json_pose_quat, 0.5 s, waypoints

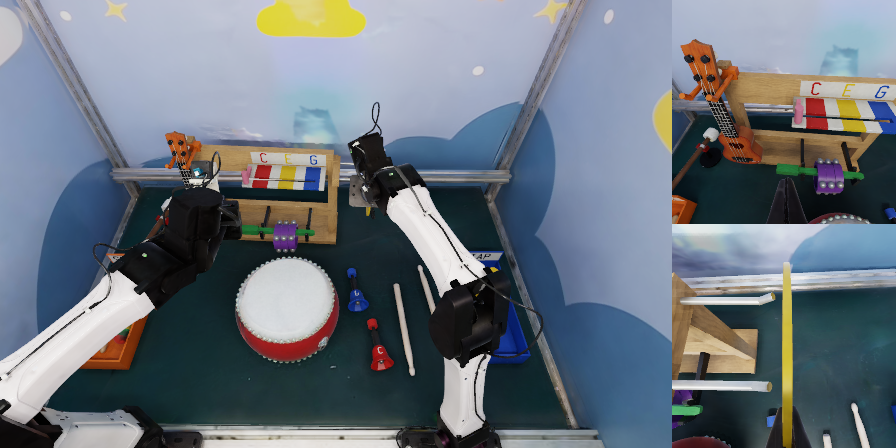R 486 -149 263, 67 -2 -74, -4 -100 -1, 4. L 378 158 345, 94 4 -34, 4 -100 -1, 0. Camera -130 -60 893, 64 -1 -77, 0 -100 1
{"right": {"position": [0.486, -0.149, 0.263], "rotation": [0.003, 0.932, -0.022, 0.361], "gripper": 0.004}, "left": {"position": [0.378, 0.158, 0.345], "rotation": [0.013, -0.819, -0.014, -0.574], "gripper": 0.000}}

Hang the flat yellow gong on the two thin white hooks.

{"right": {"position": [0.487, -0.146, 0.259], "rotation": [0.012, 0.933, -0.026, 0.358], "gripper": 0.000}, "left": {"position": [0.378, 0.159, 0.345]}}
